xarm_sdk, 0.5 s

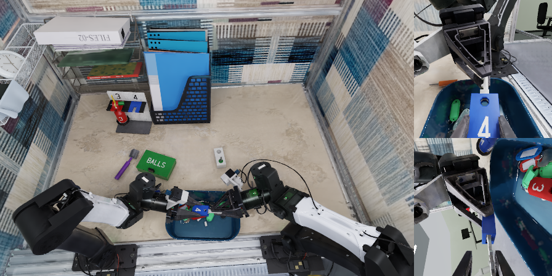R 91 -60 139, -15 94 -31, -7 -32 -95, 26. L 102 -2 118, -22 -97 -15, -98 22 0, 30. Camera -148 -19 889, 56 -3 -83, -6 -100 0
right.set_servo_cartesian([91.4, -59.6, 138.9, -107.9, 6.3, 7.0])
right.set_gripper_position(242)
left.set_servo_cartesian([101.6, -1.7, 117.8, -179.7, -81.6, -103.0])
left.set_gripper_position(272)

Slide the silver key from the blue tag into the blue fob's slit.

right.set_servo_cartesian([91.8, -59.6, 133.3, -108.2, 6.5, 5.9])
right.set_gripper_position(237)
left.set_servo_cartesian([101.6, -1.7, 117.8, -179.3, -81.6, -103.4])
left.set_gripper_position(0)
